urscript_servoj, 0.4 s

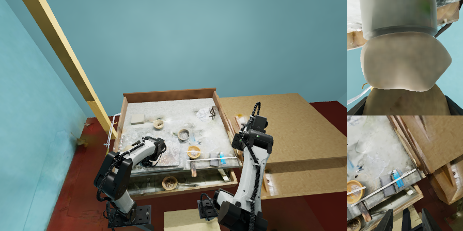R joints -30 63 78 -75 0 0, 208 -350 266, 43 -25 -87, -50 -87 0, 36. L joints -31 96 60 -73 -67 74, 280 241 154, 36 85 -38, -91 42 7, 84. Camera -128 5 878, 68 -5 -73, -8 -100 -1
servoj([-0.5272, 1.0929, 1.3554, -1.3159, -0.0014, -0.0045]) # right
rq_move(157) # right
servoj([-0.5444, 1.6738, 1.0417, -1.2747, -1.1626, 1.2860]) # left
rq_move(28) # left

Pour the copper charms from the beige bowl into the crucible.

rq_move(156) # right
servoj([-0.6034, 1.7966, 1.0172, -1.5043, -1.3691, 0.9089]) # left
rq_move(72) # left
